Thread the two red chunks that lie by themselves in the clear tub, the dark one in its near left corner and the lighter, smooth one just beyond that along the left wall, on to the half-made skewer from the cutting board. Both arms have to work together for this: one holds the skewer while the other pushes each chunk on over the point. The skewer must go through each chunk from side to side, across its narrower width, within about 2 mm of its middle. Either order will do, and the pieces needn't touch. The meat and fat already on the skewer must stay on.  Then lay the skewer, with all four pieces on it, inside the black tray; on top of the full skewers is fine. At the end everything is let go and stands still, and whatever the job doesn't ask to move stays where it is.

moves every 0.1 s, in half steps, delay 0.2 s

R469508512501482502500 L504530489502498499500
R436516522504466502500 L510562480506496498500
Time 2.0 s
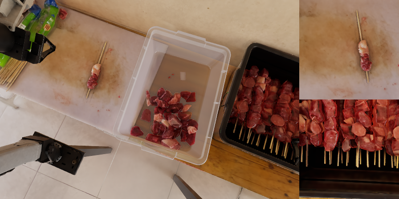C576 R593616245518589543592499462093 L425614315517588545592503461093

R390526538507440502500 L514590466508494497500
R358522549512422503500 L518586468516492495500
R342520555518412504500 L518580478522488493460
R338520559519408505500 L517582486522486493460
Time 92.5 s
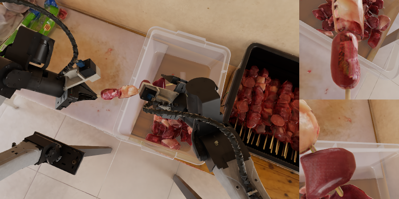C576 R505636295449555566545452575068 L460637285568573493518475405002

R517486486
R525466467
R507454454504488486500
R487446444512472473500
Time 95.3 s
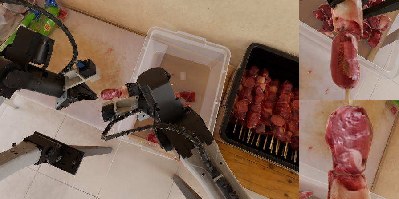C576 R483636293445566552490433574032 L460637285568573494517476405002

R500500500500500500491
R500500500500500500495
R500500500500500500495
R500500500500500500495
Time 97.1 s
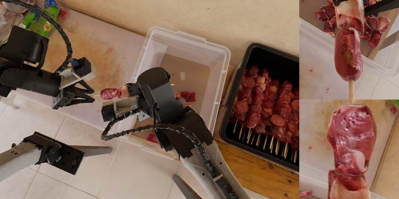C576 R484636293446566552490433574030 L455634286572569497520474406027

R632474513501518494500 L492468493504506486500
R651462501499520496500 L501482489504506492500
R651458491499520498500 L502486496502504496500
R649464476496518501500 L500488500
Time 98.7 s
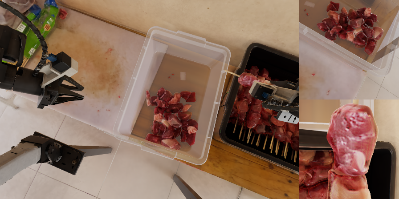C576 R590627289486576564536444574030 L454629286577563497517475405027

R607542464478514517500
R575574466476510521500
R553592471475506523500
R527594473477504523500
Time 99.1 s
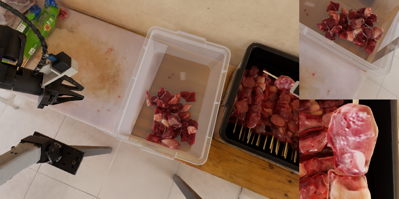C576 R610632285490580559546451574030 L454629286577563497517475405027

R518590478479502522500
R504560482485500517500
R496534485490500513500
R490516485493500511500
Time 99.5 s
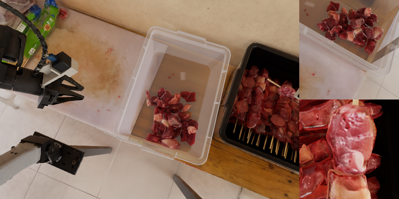C576 R616646283486585551551462577030 L454629286577563497517475405027

R490508485495500509500
R489510486495500509500
R489508486495500509500
R490508487496500508500
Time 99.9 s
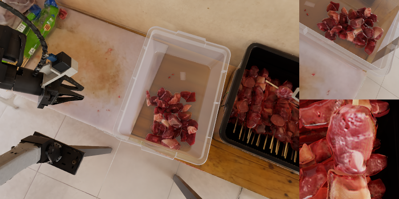C576 R616647282485585550551463578030 L454629286577563497517475405027

R491508492496500508500
R492506496499500506500
R493504498
R496502501
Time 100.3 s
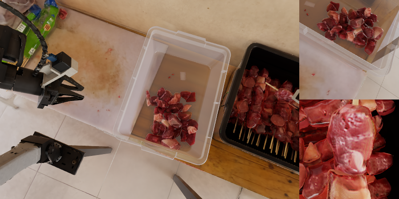C576 R615648281483586549552466578030 L454629286577563497517475405027

hold
R500496503
R501496502
R501496502
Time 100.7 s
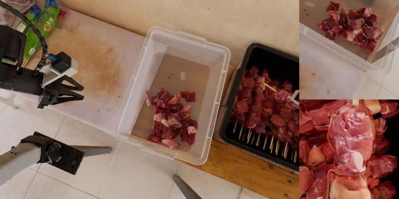C576 R615648281482585549552467578030 L454629286577563497517475405027

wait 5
R501516502
R501536502
R500546500
R502538503
R508522507503500495500
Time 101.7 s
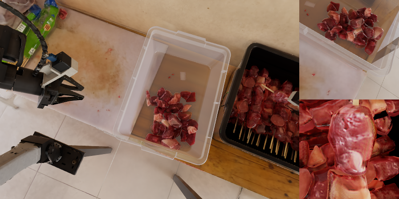C576 R614655280480586547553469579030 L454629286577563497517475405027

R509514508505500493500
R505508506503500495500
R502504503
R502498503
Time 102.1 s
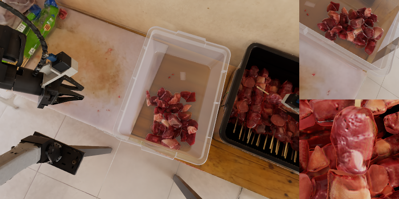C576 R614658280481586548553468579030 L454629286577563497517475405027

R504496502
R504496502
R503496500
hold
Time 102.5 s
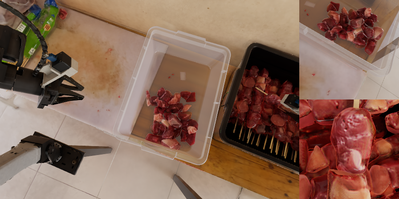C576 R615658281481585548552467579030 L454629286577563497517475405027

R500496497
R500496497
R500496497
R499496498
R499496498
R500496497
R500496497500500500518
R500498497500500500518
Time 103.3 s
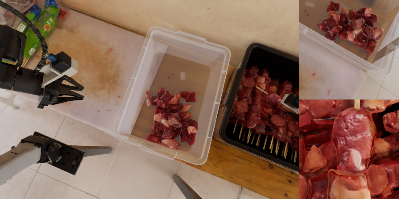C576 R615658281482585549552466578033 L454629286577563497517475405027

R499500498500500500512
R498504497
R498506497
R498506497
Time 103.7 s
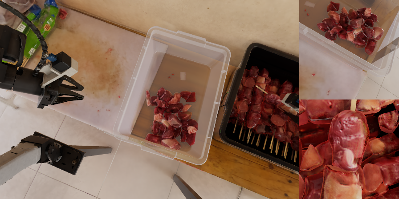C576 R615657281483585550552464578047 L454629286577563497517475405027

R503484488
R507464477
R516436462
R524410453
R528398445
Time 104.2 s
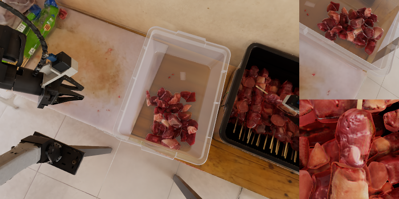C576 R617653278483586549553466578047 L454629286577563497517475405027

R523400439
R514418443499494506500
R508434448497494510500
R495470468496492511500
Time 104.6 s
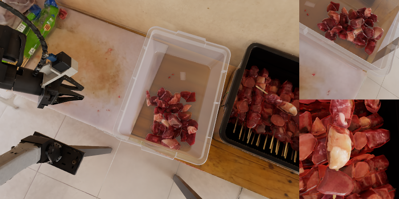C576 R624635269489585552552461576047 L454629286577563497517475405027

R488502484496494514500
R486526496494494515500
R492528503496496514500
R497526505497496512500
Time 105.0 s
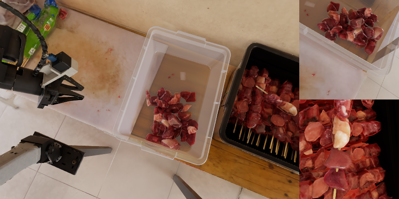C576 R624630265487585551552462577047 L454629286577563497517475405027

R499524508499498511500
R501520507499498508500
R499506506
hold
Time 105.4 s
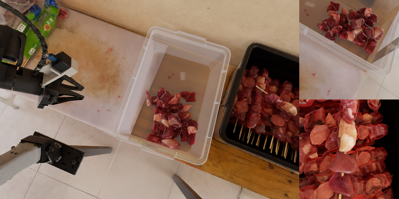C576 R624634266483585549552466578047 L454629286577563497517475405027

R498496501
hold
hold
hold
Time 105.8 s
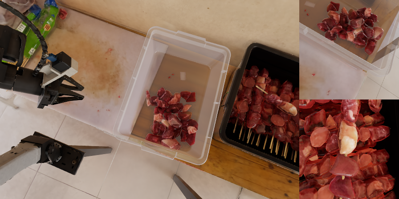C576 R623634266482585550552466578047 L454629286577563497517475405027

hold
hold
hold
hold
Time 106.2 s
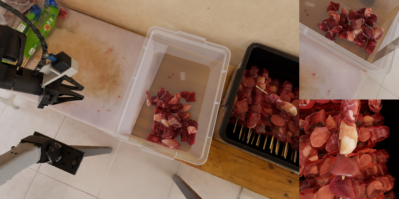C576 R623634266482585550552466578047 L454629286577563497517475405027

hold
hold
hold
hold
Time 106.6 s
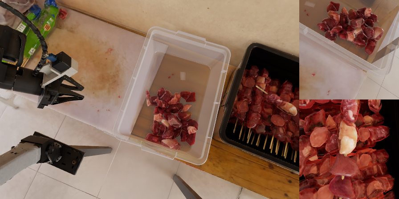C576 R623634266482585550552466578047 L454629286577563497517475405027

hold
hold
hold
hold
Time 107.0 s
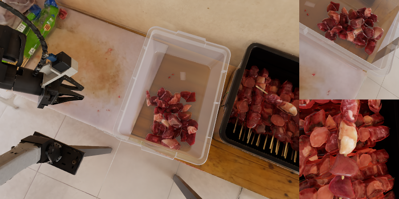C576 R623634266482585550552466578047 L454629286577563497517475405027

done
